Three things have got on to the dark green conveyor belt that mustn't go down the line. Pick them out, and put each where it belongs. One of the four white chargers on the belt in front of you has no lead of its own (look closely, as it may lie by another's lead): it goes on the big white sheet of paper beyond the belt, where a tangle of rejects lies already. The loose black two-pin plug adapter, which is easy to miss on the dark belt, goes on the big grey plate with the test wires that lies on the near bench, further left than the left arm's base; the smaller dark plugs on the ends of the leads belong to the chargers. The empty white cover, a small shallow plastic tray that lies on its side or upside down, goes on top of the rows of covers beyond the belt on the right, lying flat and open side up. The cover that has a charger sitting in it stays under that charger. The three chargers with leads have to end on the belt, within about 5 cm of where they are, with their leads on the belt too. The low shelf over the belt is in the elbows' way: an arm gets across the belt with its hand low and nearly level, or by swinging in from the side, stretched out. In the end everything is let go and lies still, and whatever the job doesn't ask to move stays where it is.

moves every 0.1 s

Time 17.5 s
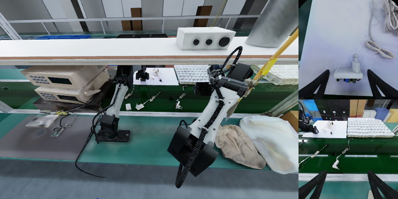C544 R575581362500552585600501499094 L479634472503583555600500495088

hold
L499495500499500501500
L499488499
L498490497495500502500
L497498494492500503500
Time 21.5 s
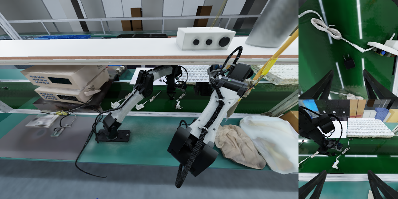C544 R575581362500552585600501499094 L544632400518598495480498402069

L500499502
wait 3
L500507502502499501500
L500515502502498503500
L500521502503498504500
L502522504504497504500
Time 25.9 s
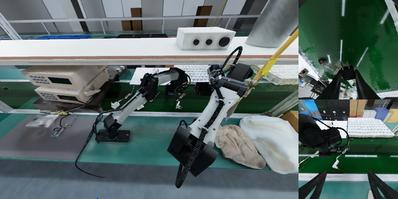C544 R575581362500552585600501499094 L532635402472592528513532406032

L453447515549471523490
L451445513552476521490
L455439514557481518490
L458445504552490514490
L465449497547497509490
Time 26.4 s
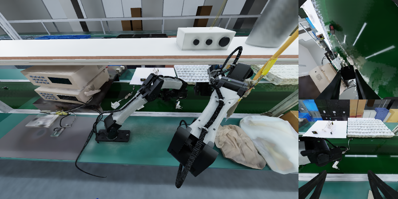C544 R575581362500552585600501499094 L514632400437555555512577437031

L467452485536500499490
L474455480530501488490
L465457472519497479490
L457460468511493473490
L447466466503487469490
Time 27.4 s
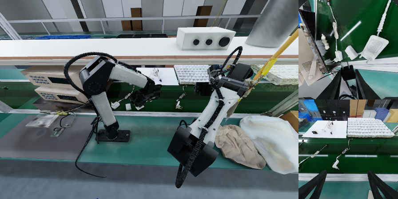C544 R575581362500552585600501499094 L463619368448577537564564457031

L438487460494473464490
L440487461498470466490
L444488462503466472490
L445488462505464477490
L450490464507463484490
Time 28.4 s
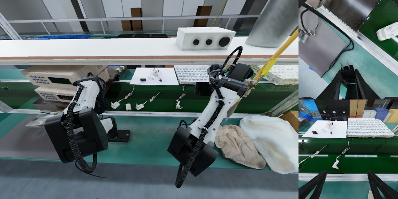C544 R575581362500552585600501499094 L416615340467594508575521562031

L450502489506470497490
L444505497507474496490
L434510499509478494490
L426511500514480494490
L424511499517484498490
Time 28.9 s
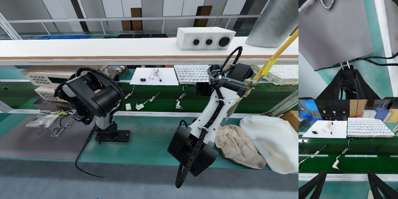C544 R575581362500552585600501499094 L399627329488599493541512590031

L425511498517487503490
L441509500514493507490
L456509501510496508490
L468505505508500510490
L474504506506502510490
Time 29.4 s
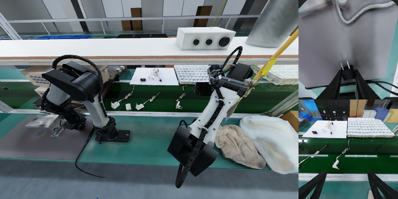C544 R575581362500552585600501499094 L386636327492600500528502596031

L485506504504502507490
L492508502503502504490
L492502502503502504490
L492500502503502504490
L492500502503502504490
L492500502503501504490
L492500502503501504490
L492500502503502504490
L491499502503502504490
L492500502503501504490
L492500502503501504490
L492500502503501504490
L492499502503501504490
L492500502503501504490
L492500502503501504490
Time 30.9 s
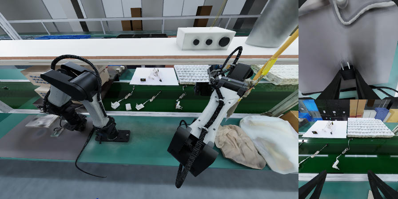C544 R575581362500552585600501499094 L386639327492600501529501596031

R494507498498498499500 L488499503504502506526
R488515496497496497500 L484499504505503507526
R478526495494490495500 L485499505505503507519
R500500500500500500500 L500500500500500500500
R500500500500500500500 L500500500
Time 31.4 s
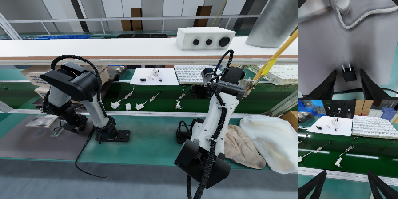C544 R571585361496554584600499505094 L384639326490599502529502596055

R504496500
R495497501501497500500
R496497501
R498497501
R498497501
R493502499499496497500 L502493500500500499500
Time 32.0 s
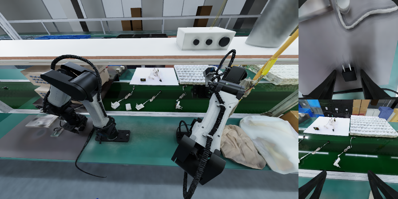C544 R571584361497555584600499504094 L384639326490599502529502596056

R489506498497493495500 L504486499500500498500
R482515497494488490500 L506473499500500497500
R480522494491485486500 L510461498499500496500
R472528495488478483500 L500451500500500500500
R468532496486474481500 L491446502501500505500
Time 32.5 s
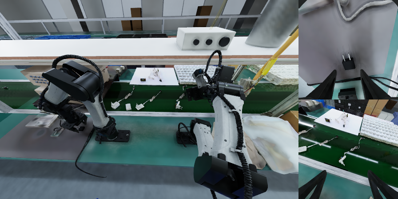C544 R559588361482560578594488531094 L387633326495600500529501596056

R464531498486471479500 L489453503502500506500
R465532500486471477500 L490461502502500506500
R465529503489472474495 L493471502501500505500
R465523506494472472495 L494476501501500506500
R459515509498471469495 L493478501501500506500
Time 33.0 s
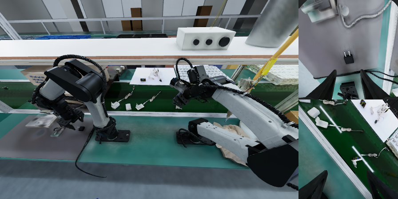C544 R537600359467580550561477576089 L386627326495600500529501596056

R453506513502470468500 L492478502502500506500
R446506514501470466500 L492479502502500506500
R442511513499472465500 L492479502502500506500
R444516514498476463500 L492482501501500506500
R448518514498479462500 L495489500501500504500
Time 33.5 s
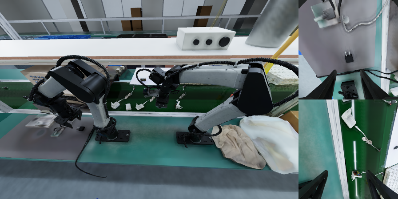C544 R508608360486595529508472596088 L384622327489599502529502596056

R451519515498481461495 L499496500
R452521514498482460495
R453526512497483462500
R457528508495483465500
R463526506492484471500
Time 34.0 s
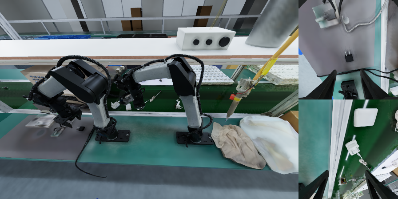C544 R476620366513596525476478595083 L384622327489599502529502596056

R466525505490484476500
R469525504485484483500
R470526501481484489500
R471522501477486500500
R472518503474488509500
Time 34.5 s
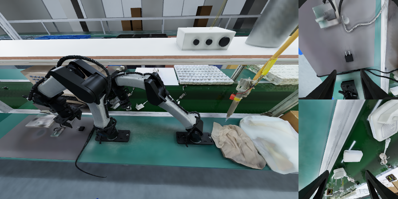C544 R451628371508598516458489590083 L384622327489599502529502596056

R487511507476493510500
R499508511478496509500
R513511505482498502500
R515513500485498498500
R514515493488498495500
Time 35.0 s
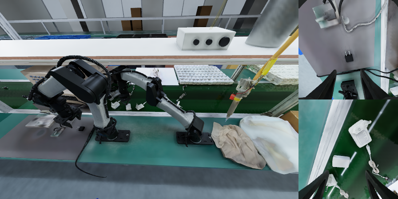C544 R446626379489599501457495590083 L384621327489599502529502596056

R512515491491498494500
R512515490492498493500
R512515491493498493500
R512516491494498492500
R512515492494499492500
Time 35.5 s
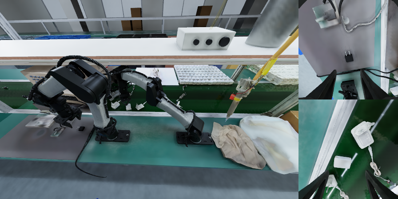C544 R447627378490599497456498590083 L384621327489599502529502596056

R511514493495499493500
R508508495496500495500
R505502497498500497500
R503498498
R503498499
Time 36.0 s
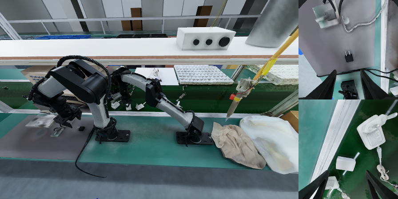C544 R448630376494600494455502589083 L384621327489599502529502596056

R503498499
R503499499
R503499499
R503499499
R503499499
R503499499
R503499499
R503499499
R503500500501502499500
R503501501502504499500
R505508502501506496500
R505509502501506496500
R506511501500505495500
R506510501501503495500
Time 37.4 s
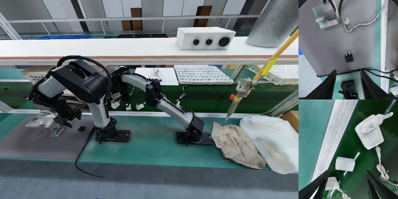C544 R448630377493600494458502591083 L384621327489599502529502596056

R506507501501503496500
R506506501501503496500
R506506501501502496500
R506506500500502496500
R505504498500501497500
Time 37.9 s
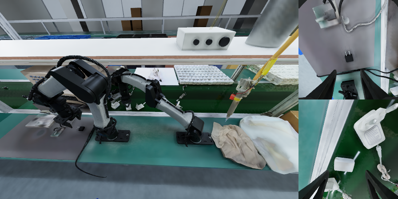C544 R448631378495600496460502591083 L384621327489599502529502596056

R505501498
R504500497
R506500496498500497500
R509501493497500496500
R509501493497500496500
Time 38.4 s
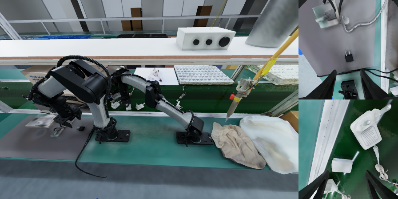C544 R447632379493600498460499592083 L384621327489599502529502596056

R508500494497500496500
R509500494497500496500
R516503490496501494500
R521503486496502493500
R523502485497502494500
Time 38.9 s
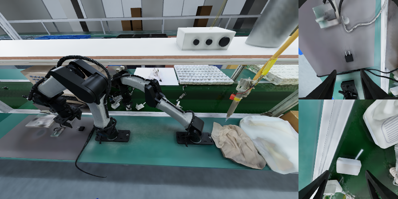C544 R457637374509599489462513592083 L384621327489599502529502596056

R511492493
R474482513509501517500
R467488514508500518500
R466490514508500517500
R466490514508500517500
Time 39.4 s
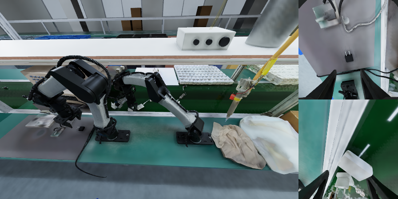C544 R464637371516598487465518592083 L384621327489599502529502596056

R466490514508499517500
R466490514508499517500
R466491514508499517500
R468491514508499516500
R471491514507499514500
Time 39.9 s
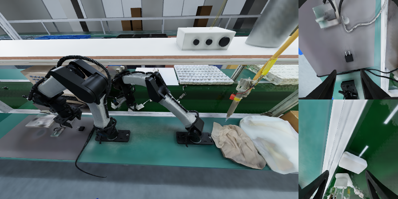C544 R461635371510599489464514592083 L384621327489599502529502596056

R476495513507500512500
R481499512505500509500
R485500510505500507500
R490500507503500505500
R493500505502500503500
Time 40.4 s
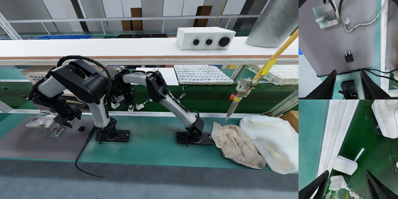C544 R456634374502600493463507593083 L384621327489599502529502596056

R497500503
hold
hold
hold
R502502500502509501500
R503504500503518503500
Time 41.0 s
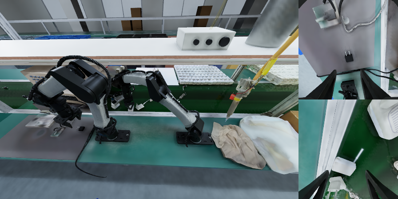C544 R456635374501600494466506594083 L384621327489599502529502596056

R504508499503516503500
R500509502503512503500
R496511504503507503500
R498515503502504501500
R500514502
